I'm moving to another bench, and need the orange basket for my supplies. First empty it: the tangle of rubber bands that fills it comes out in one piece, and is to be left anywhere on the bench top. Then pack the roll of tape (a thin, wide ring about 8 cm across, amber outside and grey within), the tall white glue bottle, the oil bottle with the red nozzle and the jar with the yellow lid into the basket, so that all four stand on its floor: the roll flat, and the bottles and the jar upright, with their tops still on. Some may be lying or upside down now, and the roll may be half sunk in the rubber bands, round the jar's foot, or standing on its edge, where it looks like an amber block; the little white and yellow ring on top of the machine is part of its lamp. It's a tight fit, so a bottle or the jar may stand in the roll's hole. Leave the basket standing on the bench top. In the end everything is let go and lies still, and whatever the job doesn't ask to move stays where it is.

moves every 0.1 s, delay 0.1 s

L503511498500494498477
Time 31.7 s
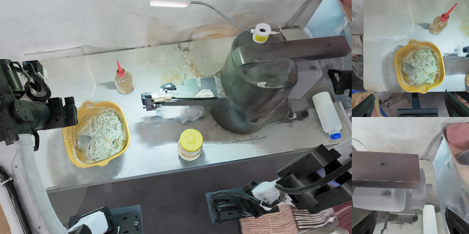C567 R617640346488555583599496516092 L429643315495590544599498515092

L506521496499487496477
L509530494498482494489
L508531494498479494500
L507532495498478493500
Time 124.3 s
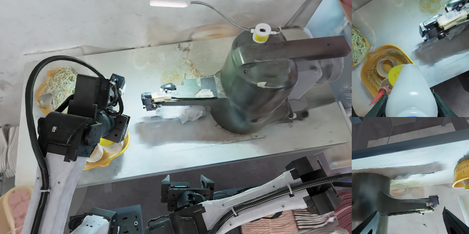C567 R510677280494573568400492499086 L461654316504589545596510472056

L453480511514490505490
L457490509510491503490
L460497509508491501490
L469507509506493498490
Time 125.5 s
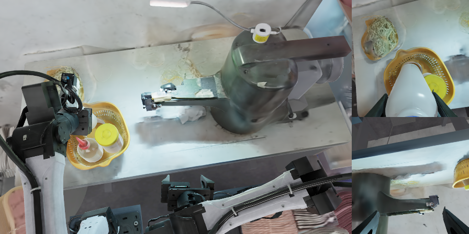C567 R510677280494573568400492499086 L436662322494584554600508498056

L496499503503496498490
L496499504504496499490
L496500504503497499490
L497497503503497499490
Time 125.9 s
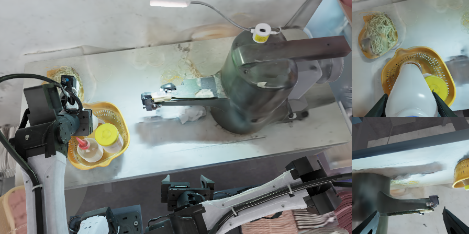C567 R510677280494573568400492499086 L436665322495584553600506501056

L497493503504498500490
L497491503504498501490
L497491503504499501490
L497491503504499501490
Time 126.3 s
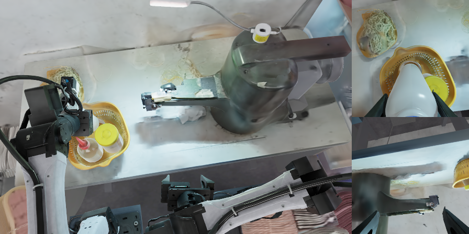C567 R510677280494573568400492499086 L436666322495585553600505502056

L497491503504499501490
L498491502503499501490
L498492501
L498493501
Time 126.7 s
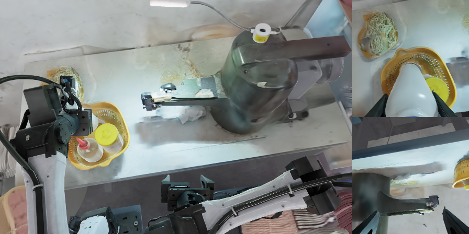C567 R510677280494573568400492499086 L436665322495584554600505502056

L498493502
L499494502
L499495502
L499495502
L499495502
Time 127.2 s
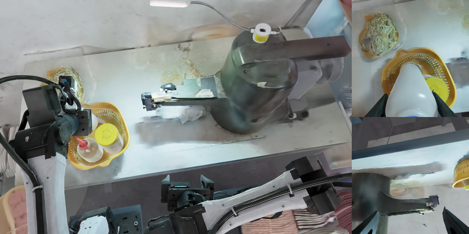C567 R510677280494573568400492499086 L435664322494583555600505503056

L499497501
hold
hold
hold
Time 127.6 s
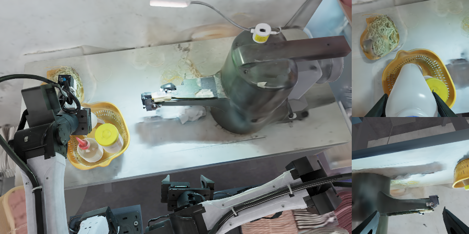C567 R510677280494573568400492499086 L435663323494583556600505503056

L498512504496500499490
L497523507491499498490
L497534509487499497490
L497540508485500497490
L498537506486500497490
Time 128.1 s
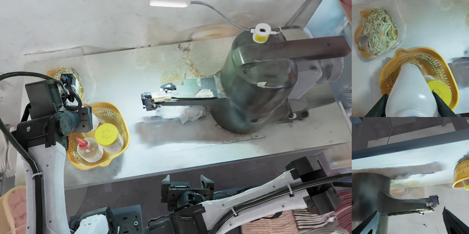C567 R510677280494573568400492499086 L435669325496587549600503503056

L499533505488500497490
L499525503491500498490
L499521503493500499490
L499519503494500499490
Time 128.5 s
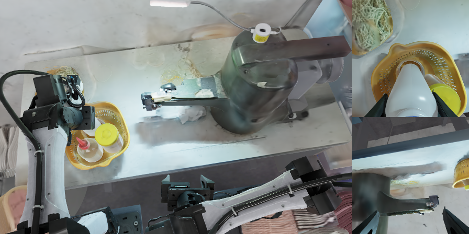C567 R510677280494573568400492499086 L434678327498592540600501502056

L499520503494500499490
L500517501494500499490
L500515500495500499490
L500515500495500499490
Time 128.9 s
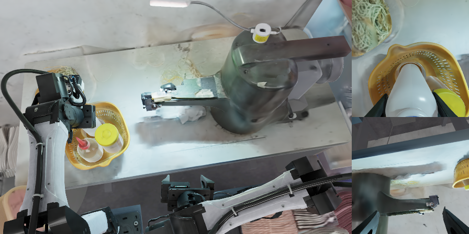C567 R510677280494573568400492499086 L434681328499593537600500502056

L500517501494500499490
L500518501494500498490
L500517501494500498490
L500512500496500499490
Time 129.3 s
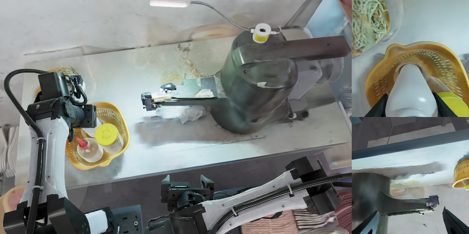C567 R510677280494573568400492499086 L433684329500594535600500502056

L500509499497500499490
L500507499
L500508499
L500508499497500500490
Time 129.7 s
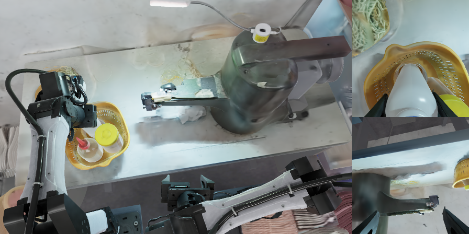C567 R510677280494573568400492499086 L433685329500594534600499502056

L500508498497500500490
L500507498
L501505498
L501504498
L501503498
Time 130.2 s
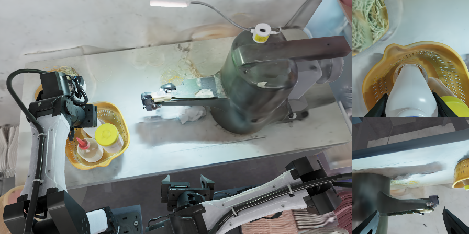C567 R510677280494573568400492499086 L433686329500594533600499503056

L501503498
L501502498
L501502498
L501502498
L501502498
L501502498
L501502498
L501502499
L501502499
L501502499
L500502498499500499516
L500501499499500500516
L501501499499500500514
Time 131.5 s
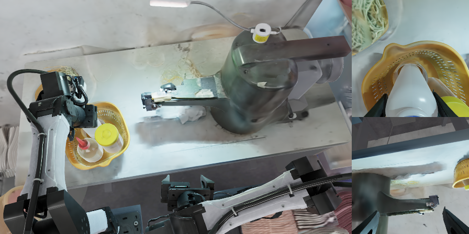C567 R510677280494573568400492499086 L433686329500595532600499503064

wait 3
L500485499506500501500
L500469499512500503500
L501452497518501504500
L501441496523501505500
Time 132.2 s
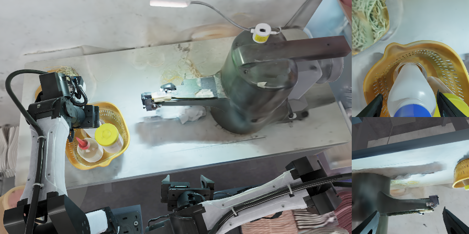C567 R510677280494573568400492499086 L434683329499593536600500503071

L502443494522501505500
L502448492520500505500
L502467494513500503500
L501481498508500502500
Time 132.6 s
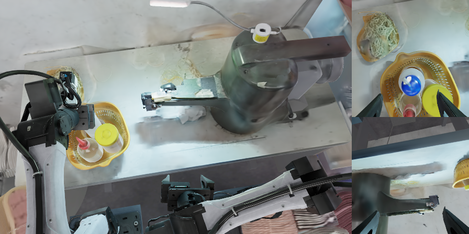C567 R510677280494573568400492499086 L434666326494583555600505503071

L500491501504500501500
L500494501503500501500
L499494501
L499494501
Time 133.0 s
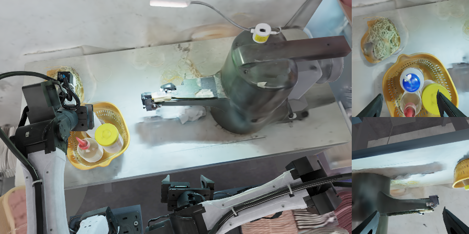C567 R510677280494573568400492499086 L434664326494582557600505503071

L500494501
L500495500
L500497500
L500498500
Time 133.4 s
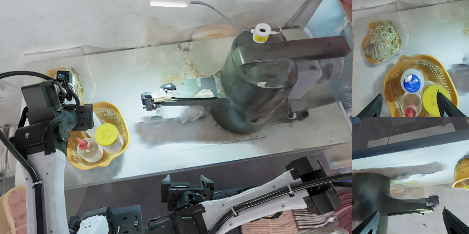C567 R510677280494573568400492499086 L434663326493581559600506504071

hold
hold
hold
hold
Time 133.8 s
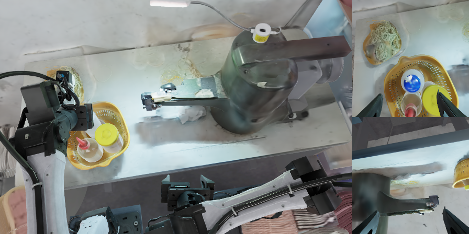C567 R510677280494573568400492499086 L434663326493580559600506504071

hold
hold
hold
hold
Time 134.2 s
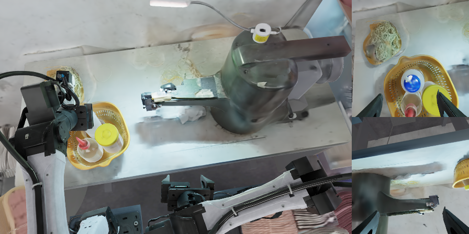C567 R510677280494573568400492499086 L434663326493580559600506504071

hold
hold
hold
hold
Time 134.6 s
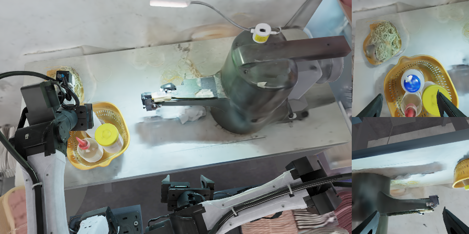C567 R510677280494573568400492499086 L434663326493580559600506504071

hold
hold
hold
hold
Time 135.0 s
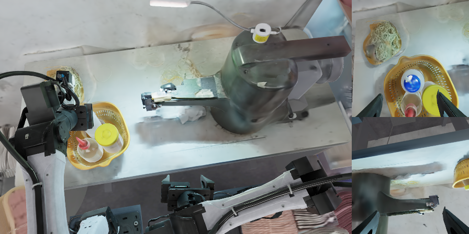C567 R510677280494573568400492499086 L434663326493580559600506504071

done
